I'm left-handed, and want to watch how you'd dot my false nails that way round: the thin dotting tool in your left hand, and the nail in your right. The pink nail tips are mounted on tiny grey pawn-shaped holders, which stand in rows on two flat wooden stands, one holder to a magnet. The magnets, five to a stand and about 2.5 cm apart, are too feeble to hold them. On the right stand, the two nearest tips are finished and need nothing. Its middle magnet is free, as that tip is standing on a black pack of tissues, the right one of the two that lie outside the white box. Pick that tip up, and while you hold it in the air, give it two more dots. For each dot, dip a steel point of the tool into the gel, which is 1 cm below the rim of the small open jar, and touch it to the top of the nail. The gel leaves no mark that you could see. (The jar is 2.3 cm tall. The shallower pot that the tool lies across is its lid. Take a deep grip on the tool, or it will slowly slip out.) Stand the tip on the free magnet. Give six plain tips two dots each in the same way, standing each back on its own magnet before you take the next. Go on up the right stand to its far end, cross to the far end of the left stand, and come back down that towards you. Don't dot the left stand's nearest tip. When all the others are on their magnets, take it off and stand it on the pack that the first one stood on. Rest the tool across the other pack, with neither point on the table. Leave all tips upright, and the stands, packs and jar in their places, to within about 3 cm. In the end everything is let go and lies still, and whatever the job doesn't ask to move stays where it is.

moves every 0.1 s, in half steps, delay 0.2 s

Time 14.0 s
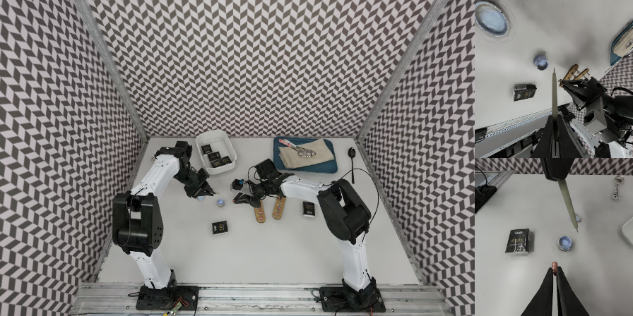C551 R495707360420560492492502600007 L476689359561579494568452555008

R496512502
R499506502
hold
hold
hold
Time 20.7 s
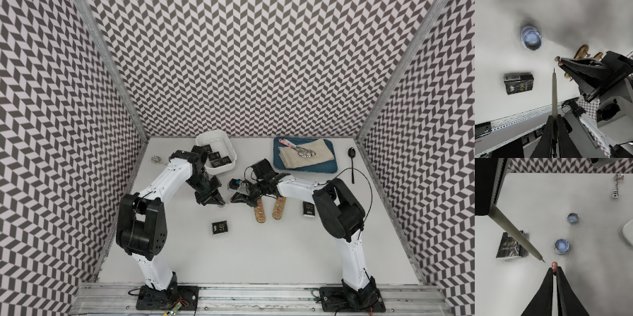C551 R493709362420560493493502600007 L486690350557581483577455546008

L505478511509498494493
L503488507505498496493
L501496503
hold
L500504500
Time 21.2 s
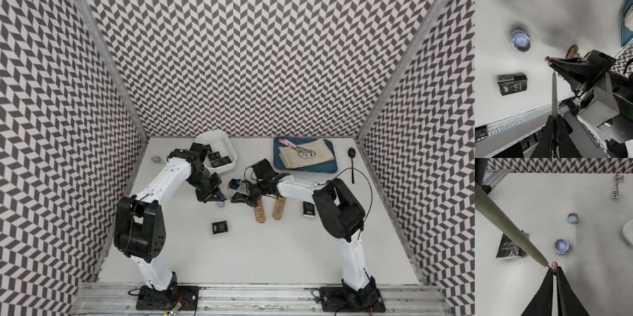C551 R493709362420560493493502600007 L487686351560579488575450543008

L500504500
L500504500
L498504499
L498504499
L498504499
L498504499
L498504499
L498508499
L497510501496500502493
L497510501
L497510501
L497510501
L497510501
L497510501
L497510501
L497508501
L497504501
hold
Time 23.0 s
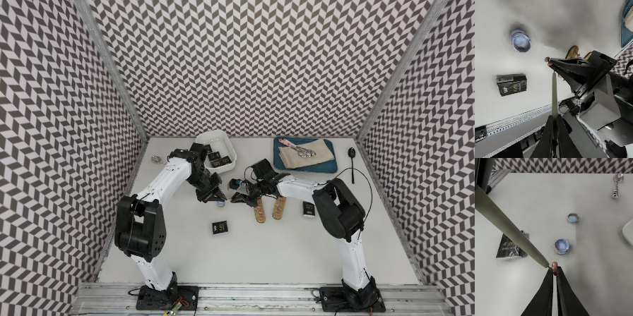C551 R493709362420560493493502600007 L487687351560579487575451544008

hold
hold
hold
hold
hold
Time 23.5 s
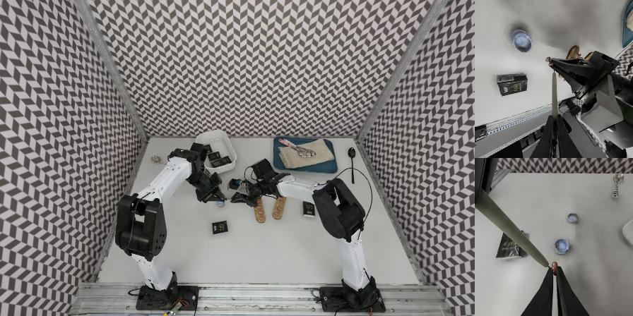C551 R493709362420560493493502600007 L487687351560579486575451545008

L496502502
L495502504
L496506502500498500493
L497508501
L500510500497500501493
L500514500
L500516500
L500514500497500501493
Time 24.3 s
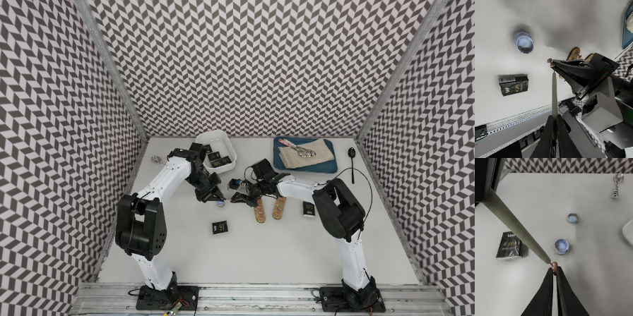C551 R493709362420560493493502600007 L486688352560579486575452546008

L501510498
L500508500
L501508498
L501508498
L501508498
L501508498
L501508498
L499508497
L499506497
R499496497 L499504497
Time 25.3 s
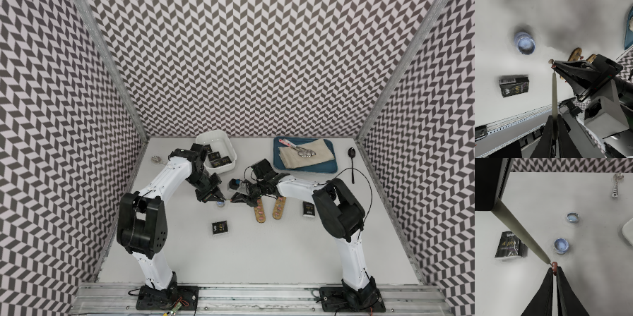C551 R493709362421561494493502600007 L486689352560579486575452546008

R498494499
R499494497
R498494499
R498496499
R499496497
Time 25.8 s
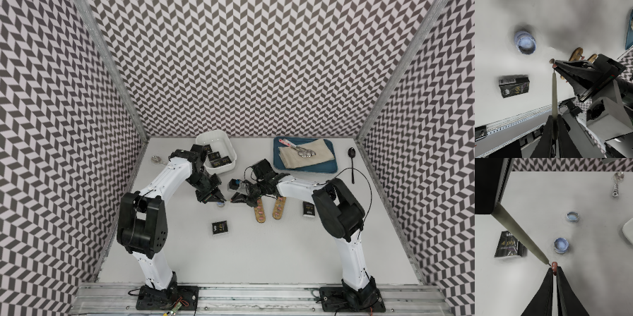C551 R493709362421561493493502600007 L486690352560579485575452546008

R498496499 L500494500
R498496499 L500490500503500499493
R498496499 L500488500
R497496498 L500484500506500499493
R494496498 L497484501
R494496498 L496484502
R496498499 L496484502
L496482502506498499493
L498482503507500497493
L499482502505500496493
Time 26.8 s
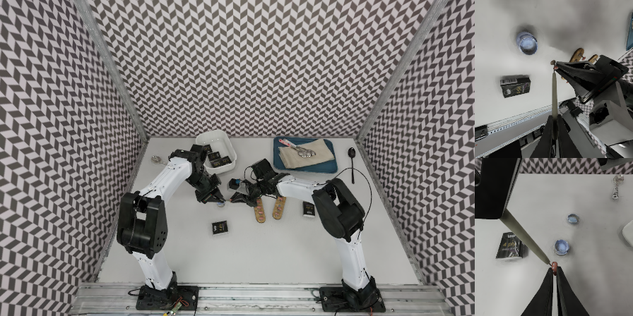C551 R492709362420560493493502600007 L486690352559579485575453547008

L499482502505500496493
L499482502505500496493
R502504501 L502482501505500496493
R502504501 L502482501505500496493
R502504501 L502484501505500496493
R502506501 L503486502
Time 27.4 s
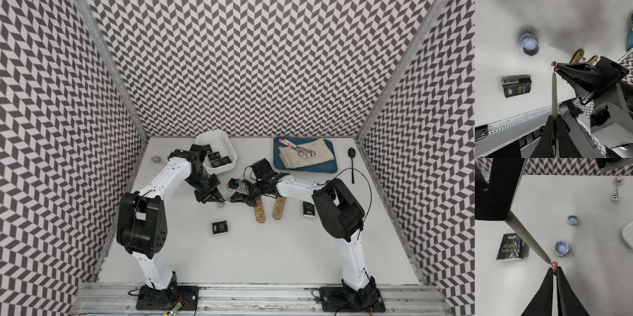C551 R492708362420559493493502600007 L485689352559580486575453547008

R503506499 L505490503
R503506499 L504494505
R504506498 L504496505
R503506499 L502498504
R503504499
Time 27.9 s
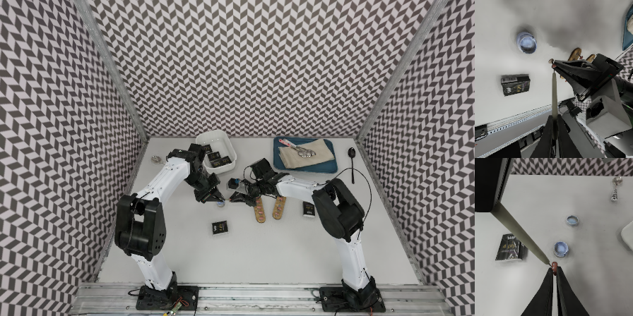C551 R492708362420560493493502600007 L485688352560579487574451546008

R503504499
R503504499
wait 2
L502504497
L505504496499502502493
L505504496
L502506497
L501508498
L501510498496500502493
L501510498
L499512497
L499512497
L499512497
L499512497
L499512497
L499512497
L501512498
L499512497
L499510497
L499508497
L499506497
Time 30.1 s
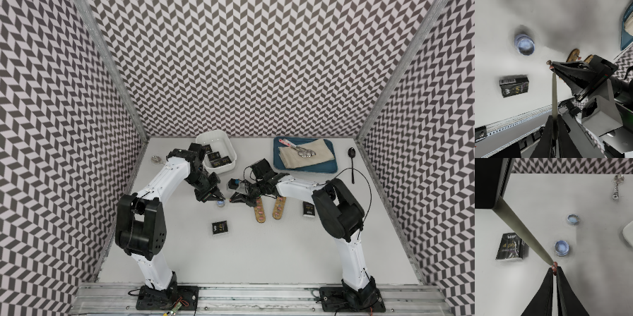C551 R492709362420560493493502600007 L486688353560579487574451546008

L499504497
L499504497
L499504497
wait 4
L499498497
L499494497500500500493
L499490497
L499488497503500499493
L498490499
L498492499
L498492499
L498490499
L498490499
L498490499
L498492499
L498492499
L498492499
L498492499
L498492499
L498494499
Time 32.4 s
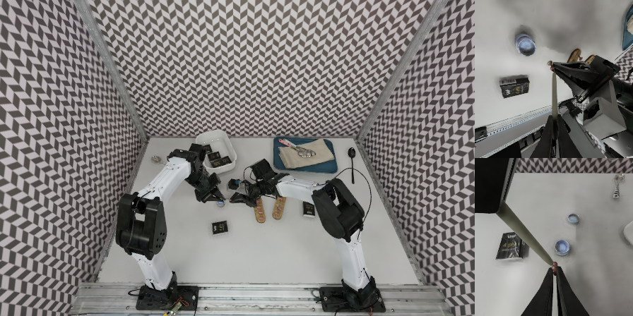C551 R492709362421560493493503600007 L486689352560579487574451546008

L500496500
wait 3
L502502501498500499493
L503504499
L503506499497500501493
L502510501494500501493
L502512501
L502514501
L502514501
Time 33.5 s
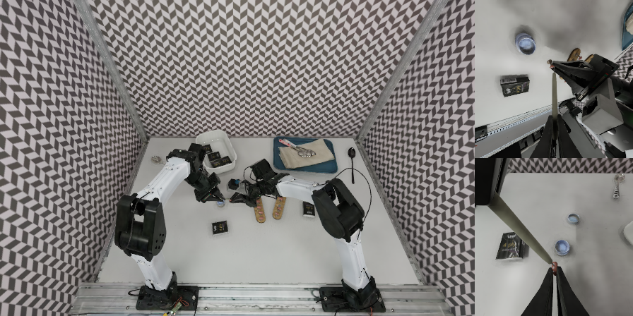C551 R492709362421560493493503600007 L485688352560579487574451546008

L503512502
L503512502
L502514501
L502514501
L502512501
L502512501
L502508501
L502506501
R497496501 L502504501
R497496501
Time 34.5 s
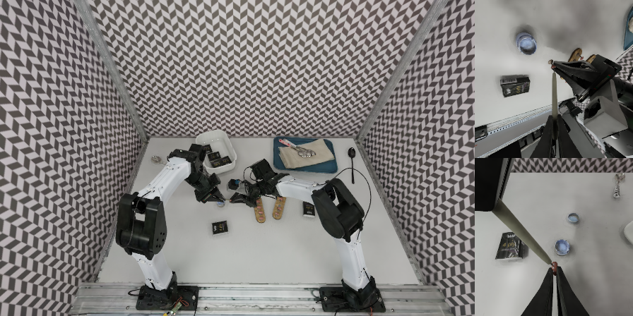C551 R492709362421561493493503600007 L486689352560579486574452546008

R498496499
R498496499
R499496502
R498496499
R498496499
R498496499
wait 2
L498502503
L498502503
L499504502
L499504502499500502493
L499506502
L499506502
L499506502
L499506502
L499506502
L499506502
L499506502
L499504502
R497496501 L499504502
R497496501 L499504502
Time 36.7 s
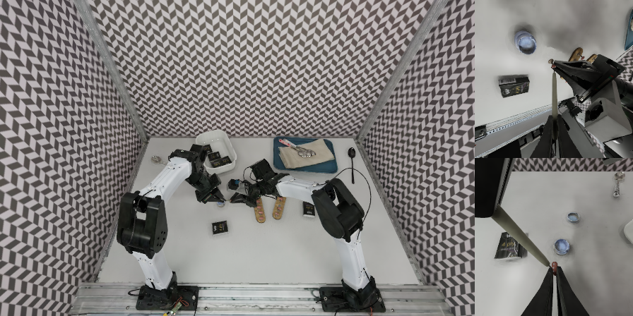C551 R492710362421561493494503600007 L486690352560578485574452547008

R497496501
R497496501
R497494501
R498494499
R497494501
R497496501 L501494498503502499493
R497494501 L502484497506502499493
R498494499 L498480499507500500493
R497496501 L494476501508500498493
R497494501 L480480508508494498493
R497494501 L467484517506488499493
R498496499 L456486523506484499493
L441490531504480501493
R502502494 L437506530501480506493
R509514494497502493500 L452514526496484502493
R513520499498504489500 L483516508489492495493
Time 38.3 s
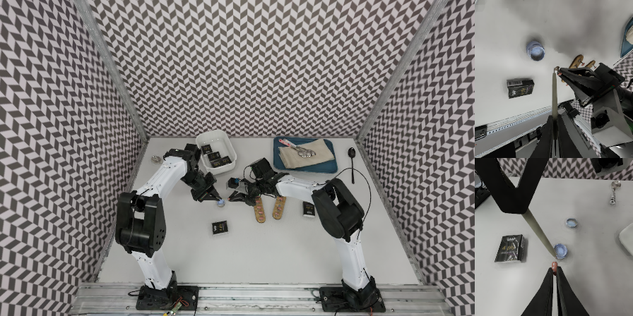C551 R490706362418557492491501600007 L478691357558581491571455554008

R513520502499506490500 L503514499489498491493
R513520502499504490500 L512506496491500489493
R511518502499504490500 L518500495493502488493
R509516501500504493500 L519496493493500488493
R507512500501502496500 L516490494496500488493
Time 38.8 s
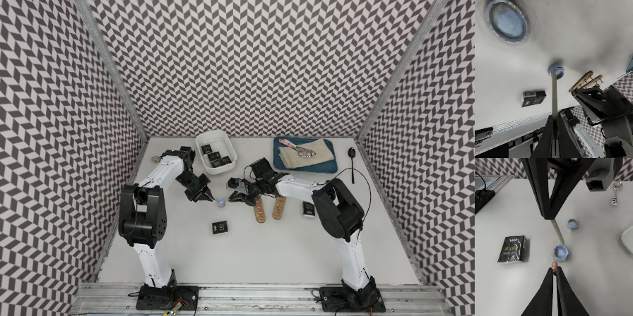C551 R491707362419558492492502600007 L474699358555582485571463559008

R504508501 L516486494497500486493
R503506499 L516484494497500486493
L516482494497500486493
L516480494499500487493
L516480494497500486493
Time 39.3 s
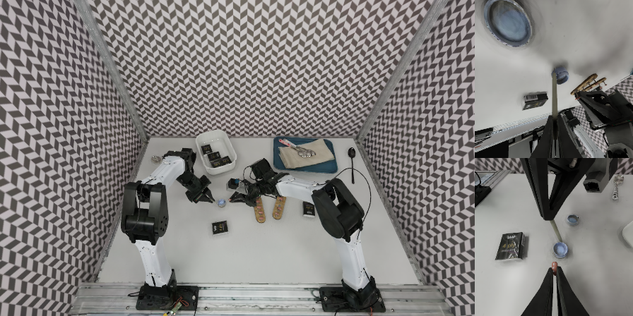C551 R492709362420560493493502600007 L474702358555582484571464560008

L516480494497500486493
L516480494499500487493
L516480494499500487493
L516480494499500487493
L514482493498500489493
L512484493498500492493
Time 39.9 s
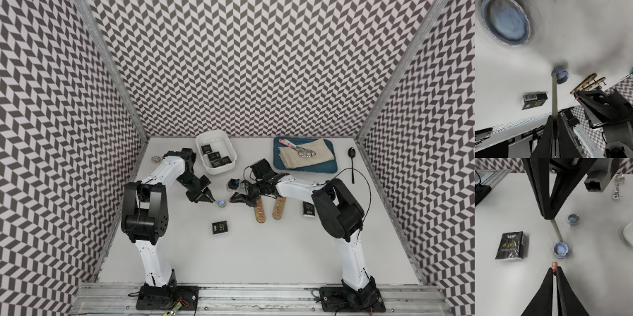C551 R492709362420560493492502600007 L475701358557581484570463561008

L506488494
L504490498
L501492498
L500494500
L499494502
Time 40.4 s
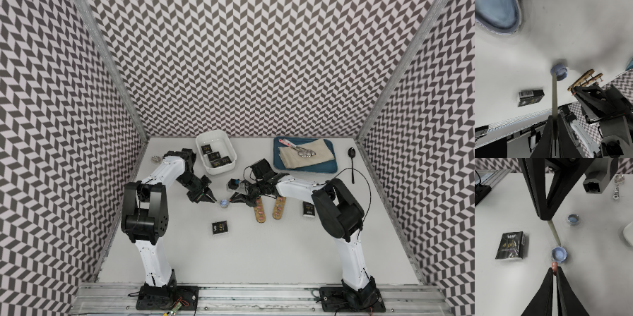C551 R492709362420560493492502600007 L476700357560578482569462562008

L499496502
L499496502
L499496502
L499496502
L499496502
L499496502
L499496502
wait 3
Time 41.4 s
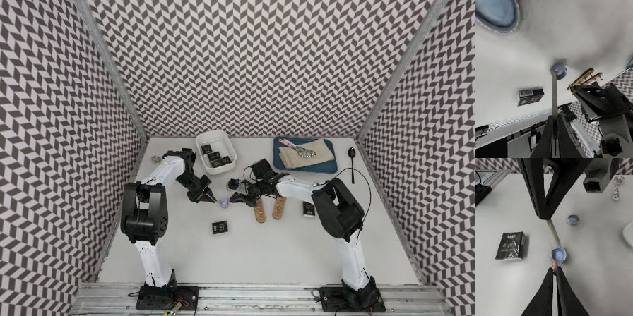C551 R492709362420560493492502600007 L476699357560578483569461561008

hold
L499494502503500499493
L499486502506500499493
L499472502510500499493
L499462502514500500493
L499458502516500498493
L499458502516500498493
L499468502513500499493
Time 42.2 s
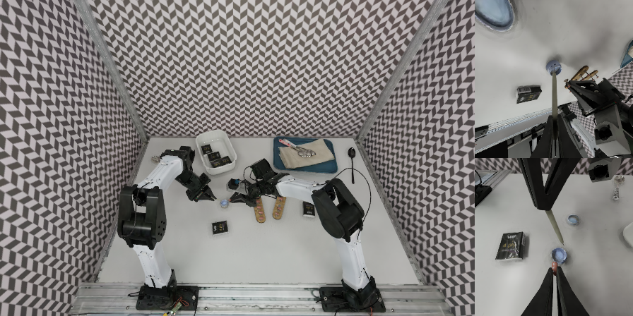C551 R492709362420560493492502600007 L476694357560579489569456558008

L500476500510500499493
L499488502
hold
hold
L499504502
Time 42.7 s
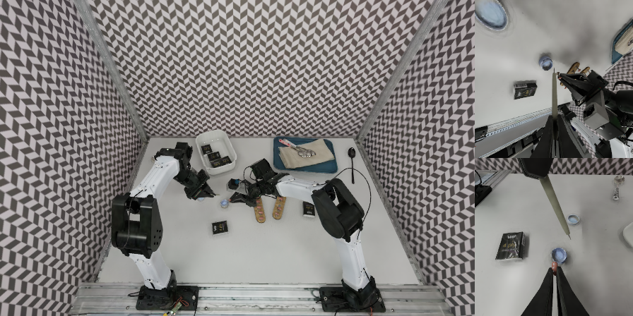C551 R492709362420560493492502600007 L476688357561579494568452555008

L499504502
L499504502
L499504502
L499504502
L499504502
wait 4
L500496500
L501488498504500501493
R508500498 L509480494507502500493
R514500497 L517474489508506498493
R524496489 L522482488506508499493
R529486488 L521496490500506500493
R527476492 L513506494
R518458498508500506500 L507512497494502501493
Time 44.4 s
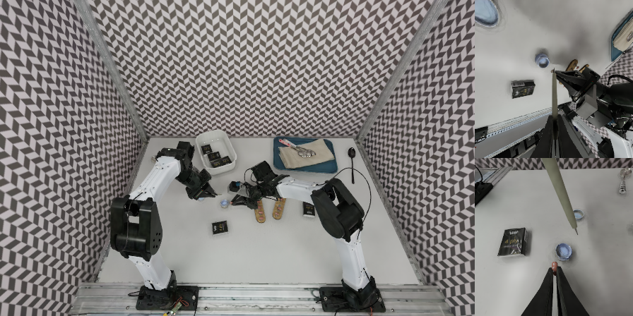C551 R495713359422562490492506600007 L479687356561579494570450551008

R505450503510500507500 L503512499
R499454504510500507500 L503510499
R499462504508500506500 L503510499
R499468504508500506500 L503510499
R499468504508500506500 L503508499
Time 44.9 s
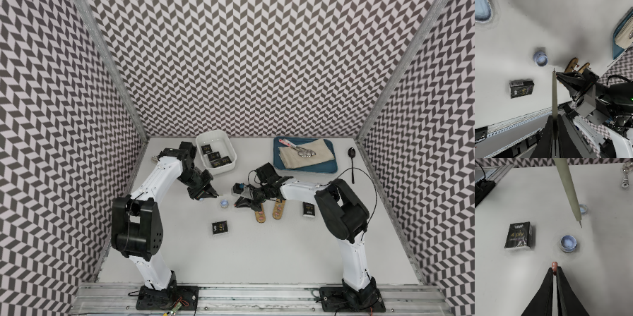C551 R497712358422562491493506600007 L479687356561579493571450550008

R498466506508500506500 L503508499
R498468506507500504500 L501506498
R498478506505500503500
R499492504
hold
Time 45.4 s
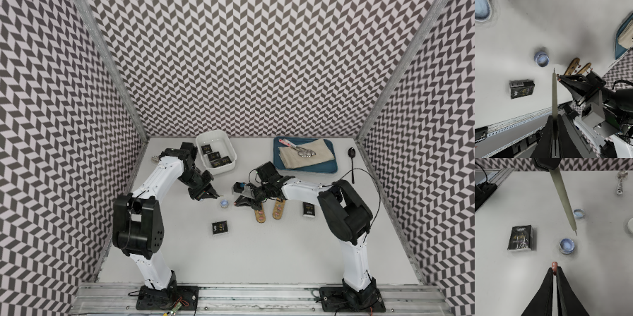C551 R497708358420560493493503600007 L480688356560579492571451551008

hold
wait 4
L499508502498500499493
L501514503496500499493
L501524503492500502493
L501532503490500501493
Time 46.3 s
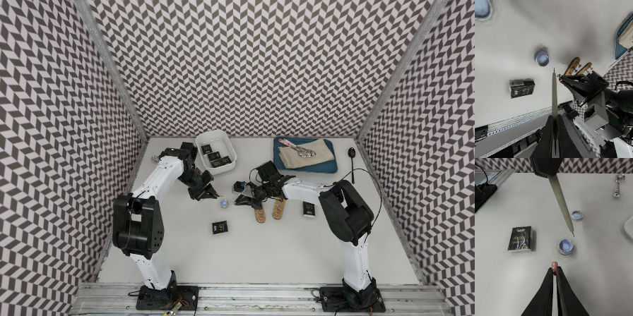C551 R497708359420560493493502600007 L480688355560579491571452552008

L500532500487500501493
R501504498 L500532500487500501493
R501504498 L500530500490500501493
R501504498 L500526500490500501493
R501504498 L500520500493500500493
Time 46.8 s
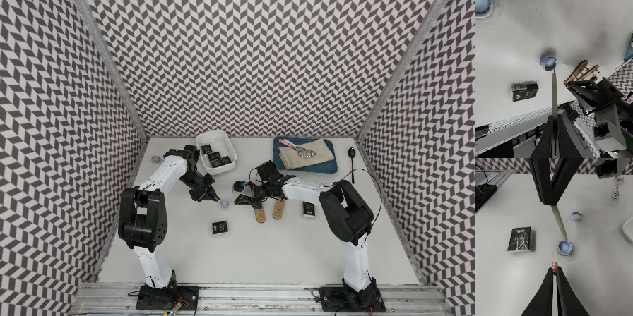C551 R497707359420560493493502600007 L480695356559579484572458555008

R501504498 L501516498
R501504498 L499512497496500499493
R501504498 L499512497
R501504498 L501512498
R501504498 L501510498
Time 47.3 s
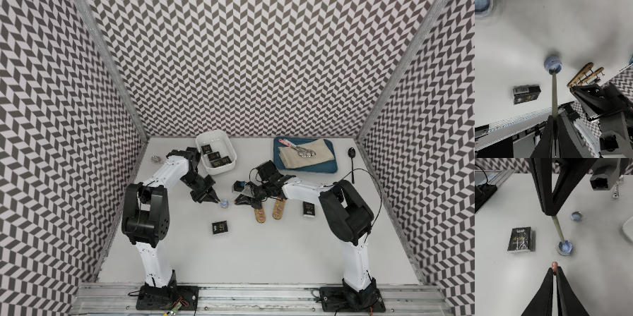C551 R497707359420560493493502600007 L480698356559579481572460557008

R501504498 L501508498
L501506498
L499506497
L499506497
L499506497
L499506497
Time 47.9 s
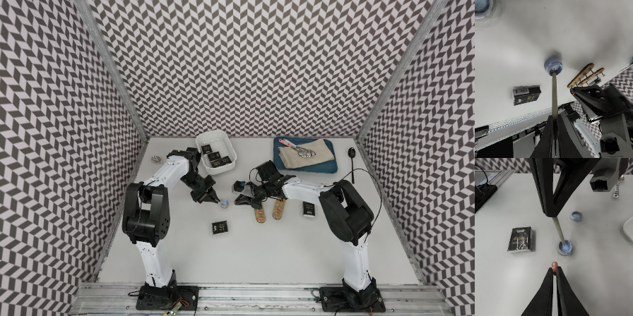C551 R497707359420560493493502600007 L480698356559579481572460557008

L501504496
hold
hold
hold
hold
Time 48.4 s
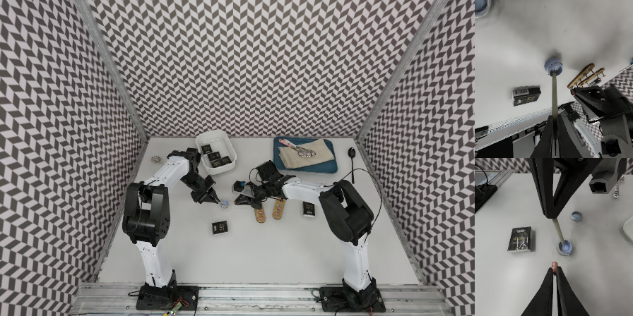C551 R497707359420560493493502600007 L480699356559578481572460557008

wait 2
L497490498502500501493
L497480501504500501493
L498462499513500499493
L501444498518500498493
L509428494526504498493
L517418492529506495493
L531428482525512495493
L538440475521514497493
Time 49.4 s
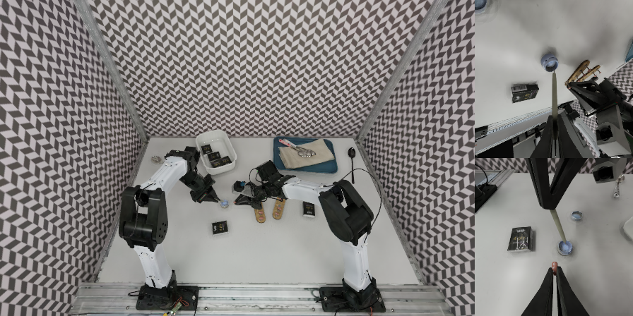C551 R497708359420560493493502600007 L481692355560579487572454553008

L541460474514516497493
L537472477508514498493
L525482483506510499493
L519486489504508501493
L512486493
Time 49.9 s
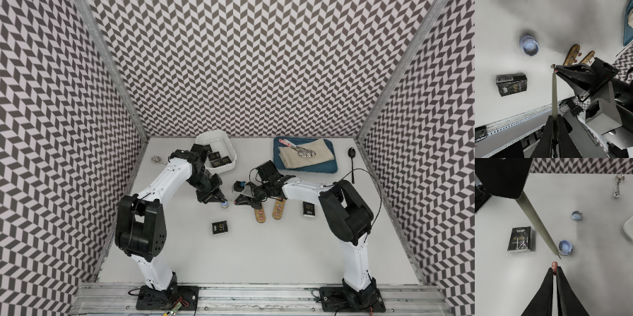C551 R497708359420560493493502600007 L488688350560579485576450543008

L509488497
L507486497
L506486499
L503486499
L503486499
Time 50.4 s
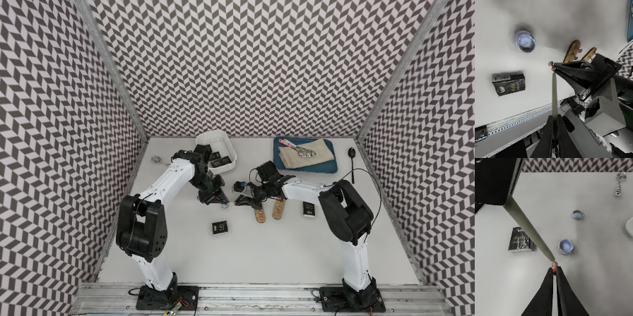C551 R497708358421560492492503600007 L489688349559579484577451541008

L503486499
L503486499
R499496502 L502488501
L501488503
L499490504
L501492506
L500496507
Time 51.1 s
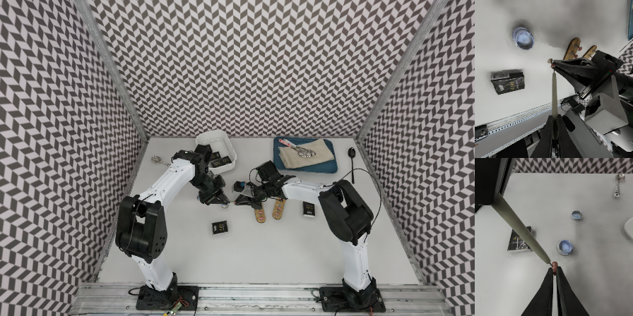C551 R497708359420560493492502600007 L490687349559579484577450540008

L499498504
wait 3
L501504503497498501493
L501508503
L501510503496500499493
L501514503
L501516503494500501493
L501518503492500502493
L501518503493500500493
L501518503493500500493
L502518501492500502493
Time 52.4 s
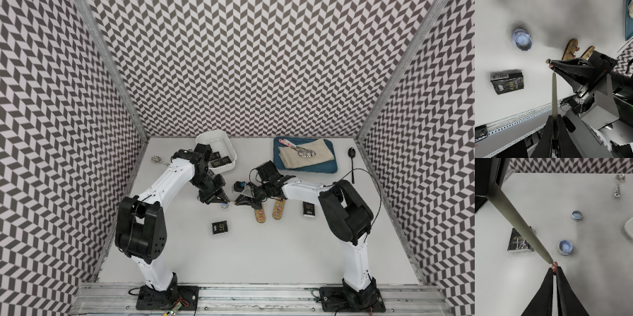C551 R497708359420560493492502600007 L490686349559579485577450540008

L502518501492500502493
L502518501493500500493
L500516500
L500508500
L499506497
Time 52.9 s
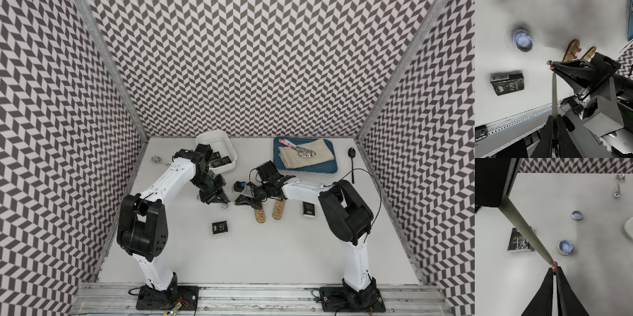C551 R497708359420560493493502600007 L490688350559579483577451541008

L501504498
L501504498
L501504498
hold
R498498503
R498498503
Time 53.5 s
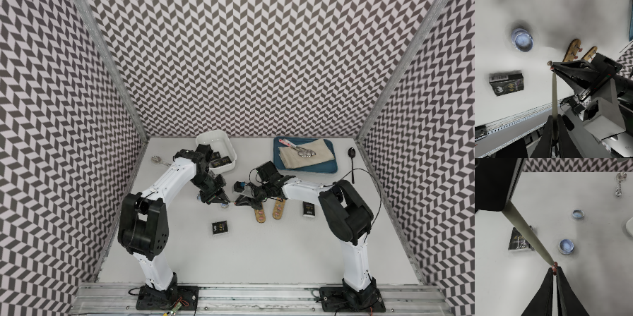C551 R497708358421560492493503600007 L490688350559579483577451541008

R498496503
R498496503
R499498502
R499498502
R498496503 L499496497502500501493
R499498502 L498490496504500501493
R499496502 L498488496
L497484498
R499496502 L498486496
L499488494
R499496502 L499488494
L499488494
L498486496
L498486496
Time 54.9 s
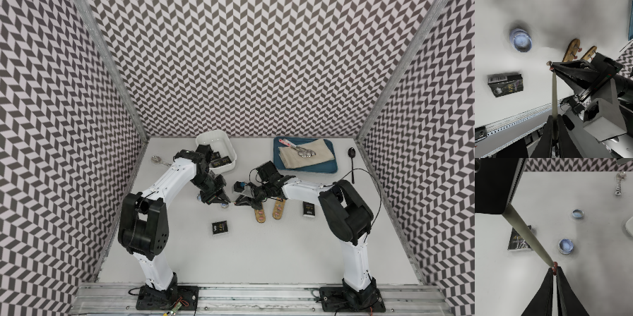C551 R497708358421561492493503600007 L491688350560578483577450541008

L498486496
L498486496
L498488496
L498488496
L499492497
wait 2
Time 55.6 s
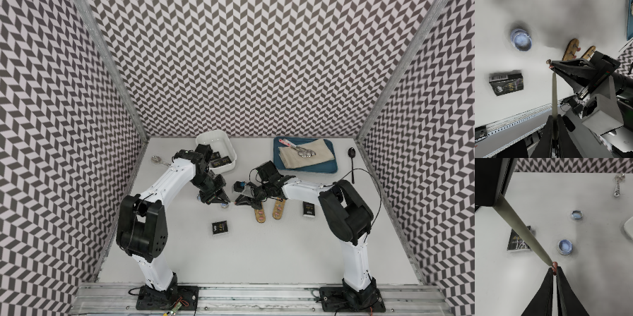C551 R497708359420560493493502600007 L490687349559579484577450540008

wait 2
L499502502
L498506503497500501493
L498508503
L498512503
L499514504496500499493
L499516504
L499516504
L499516504
L499516504
L499516504
L499514504
L501510503
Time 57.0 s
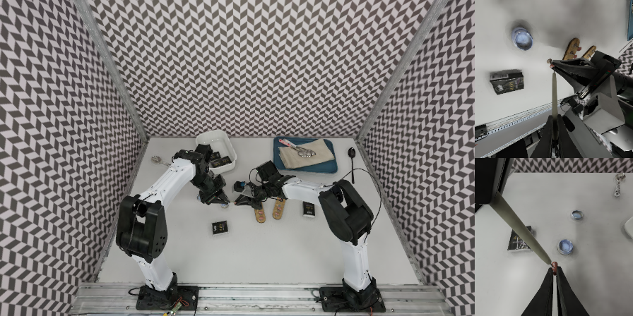C551 R497708359420560493493503600007 L490687349559579483577451541008

L501506503
L499504502
L499502502
L498502503
hold
hold
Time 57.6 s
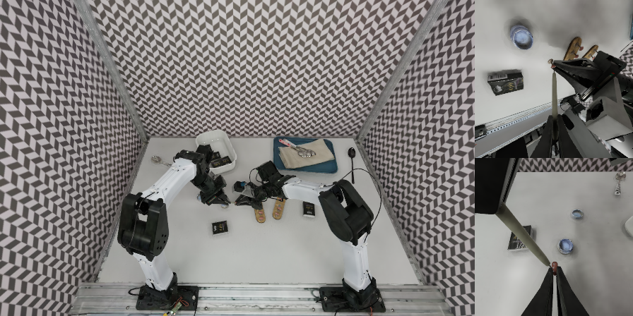C551 R497708359421560492493503600007 L491688349559578482577451541008

hold
L502494501503500502493
L504484498506502502493
R504498501 L500478500507500500493
R514496500 L492474504510498499493
R535486502 L481474511510492499493
R555476503 L472476517509488501493
R587478500492512497500 L458484523505484503493
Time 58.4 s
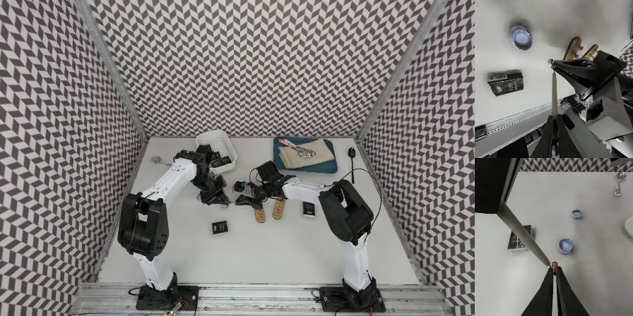C551 R498708359421560493492501600007 L491688349560578483576450540008

R605492493486520493500 L451492527501482503493
R623516485477528487500 L462494521499484502493
R630530485474534485500 L470498516497488501493
R633534487471538486500 L479500510497490501493
R632534489469540485500 L483498508496492499493
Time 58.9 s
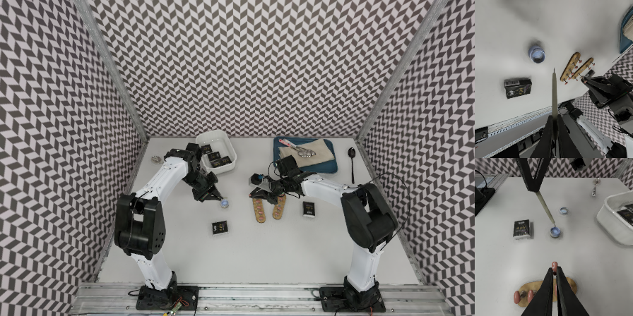C551 R517700362420560504506501600007 L482689354560579489573451548008

R616536491471536486500 L491494503
R604540487472534484500 L497492501
R576558483474526485500 L501490498
R557572480476520486500 L501488498
R535572480478512490500 L501488498
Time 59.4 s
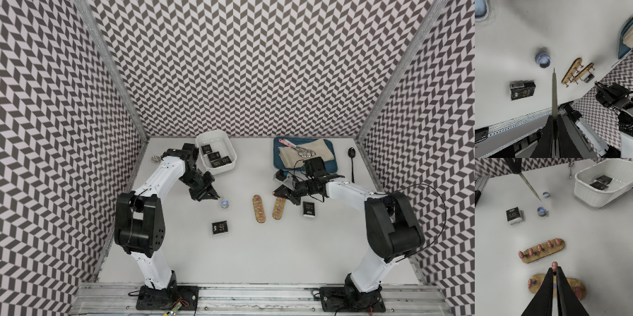C551 R539700364424563516527508596007 L480690355560579490572452551008

R524566482482508491500 L501488498
R516556487486506493500 L501488498
R513554487486506493500 L501488498
R513554484484506492500 L502490501
R513552484484506492500 L502490501
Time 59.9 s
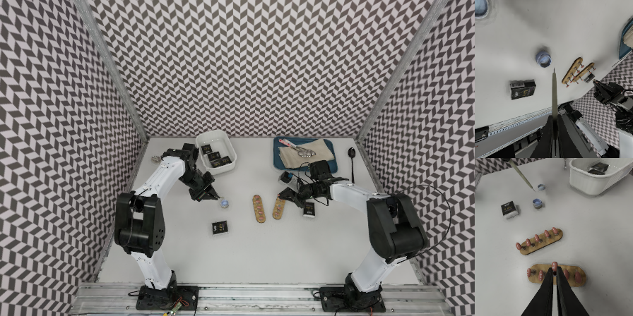C551 R541703363425564517530510595007 L480690355560579489572453551008

R513552484483506493500 L502492501
R513552484483506493500 L502494501
R512544486486506493500 L502494501
R510526492491504496500 L502494501
R504508498 L502494501
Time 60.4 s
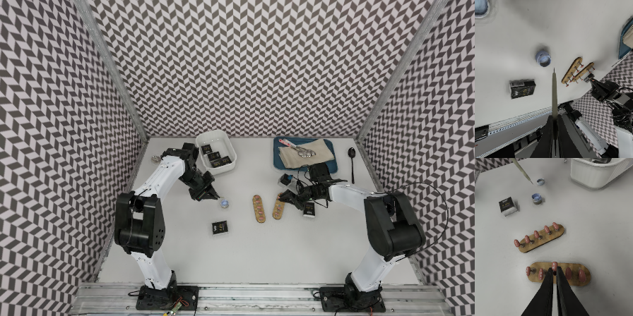C551 R543708362427567514532514594007 L480689355560579489572453551008

hold
hold
hold
hold
R502500501
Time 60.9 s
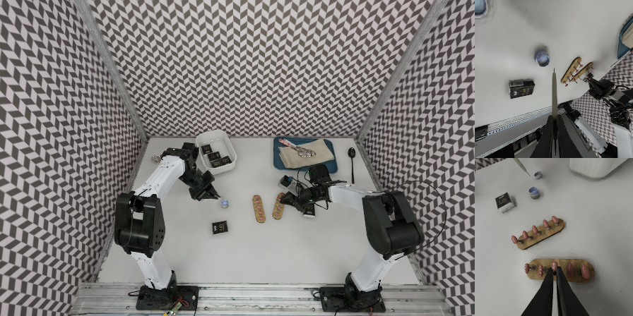C551 R543710362428568514533515593007 L480689355560579489571452551008

R505498503
R505502503498500499500
R503504502
R500508500497498498500
R500510500
R500514500496498499500
R501514503
